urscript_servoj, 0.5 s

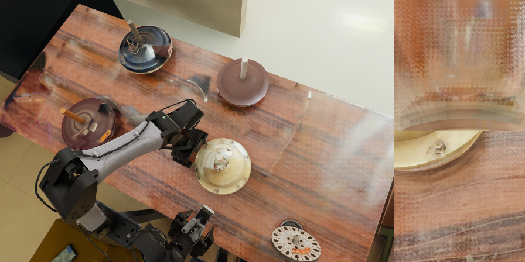R joints 71 63 31 -50 38 81, 147 -78 71, 60 -12 -79, -21 -98 -1, 73. L joints -19 110 74 -46 21 -108, 331 23 42, -2 -37 -93, 100 -5 0, 75. Camera 236 -127 851, 19 22 -96, 44 -89 -12
servoj([1.2319, 1.0988, 0.5360, -0.8786, 0.6622, 1.4067]) # right
rq_move(53) # right
servoj([-0.3367, 1.9226, 1.2894, -0.8106, 0.3713, -1.8908]) # left
rq_move(47) # left

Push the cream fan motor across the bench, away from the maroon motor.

servoj([1.2319, 1.0988, 0.5360, -0.8861, 0.6622, 1.4067]) # right
rq_move(51) # right
servoj([-0.4462, 2.0892, 1.5026, -0.8353, 0.4818, -1.8367]) # left
rq_move(49) # left
